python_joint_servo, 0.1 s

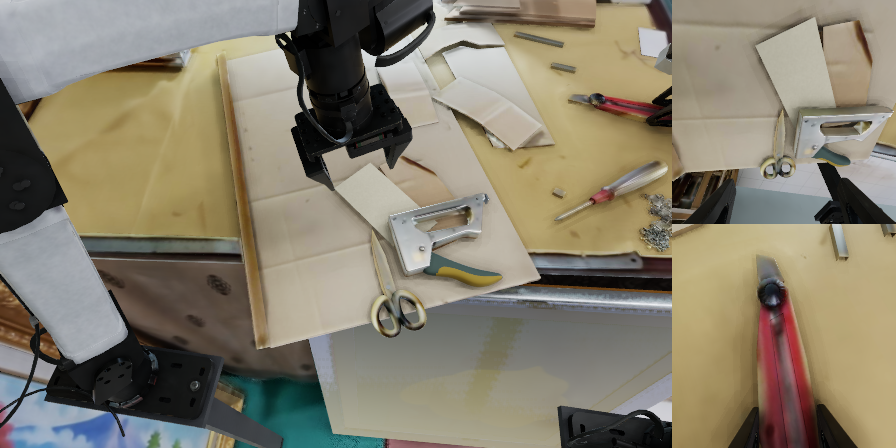R joints -22 155 136 -65 -39 -92, 534 -411 17, 32 55 -77, 93 -36 13, 40. L joints -43 104 92 -72 6 -68, 254 52 152, 1 -13 -99, 42 -90 13, 74. Camera -72 1 562, 51 14 -85, 15 -99 -7
right.servo_j([-0.383, 2.702, 2.373, -1.130, -0.680, -1.601])
right.gripper.move(0.040)
left.servo_j([-0.750, 1.816, 1.600, -1.253, 0.097, -1.193])
left.gripper.move(0.074)

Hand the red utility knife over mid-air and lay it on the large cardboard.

right.servo_j([-0.377, 2.714, 2.394, -1.162, -0.661, -1.607])
right.gripper.move(0.000)
left.servo_j([-0.705, 1.822, 1.667, -1.301, 0.173, -1.103])
